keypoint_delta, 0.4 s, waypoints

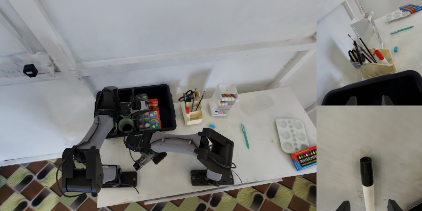R -19 844 201, 13 98 11, -64 0 77, 43. L -49 686 375, 96 21 19, 10 39 -92, 30. Camera 900, -1 87 49, 100 2 0

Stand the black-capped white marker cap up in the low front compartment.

R498541495505500497496501501 L500500500500498504501501495
